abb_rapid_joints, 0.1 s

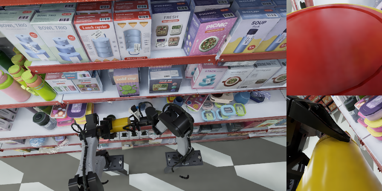R joints 39 111 27 67 -50 22, 209 104 275, -1 98 -18, 82 -10 -57, 81. L joints 10 50 24 -39 32 -83, 200 175 270, 44 -46 -77, 88 5 48, 81. Camera -119 -1 1181, 50 -1 -87, -5 -100 -2
T_ROB_R: MoveAbsJ [38.6,110.8,26.8,67.2,-50.5,22.2], vmax, fine, tool0;
T_ROB_R: g_MoveTo 81.3;
T_ROB_L: MoveAbsJ [9.9,49.7,23.8,-39.1,32.1,-82.8], vmax, fine, tool0;
T_ROB_L: g_MoveTo 81.1;

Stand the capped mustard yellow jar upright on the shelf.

T_ROB_R: MoveAbsJ [38.6,110.7,26.7,67.2,-50.6,22.7], vmax, fine, tool0;
T_ROB_R: g_MoveTo 93.2;
T_ROB_L: MoveAbsJ [10.2,49.7,23.5,-37.5,30.5,-83.8], vmax, fine, tool0;
T_ROB_L: g_MoveTo 61.3;
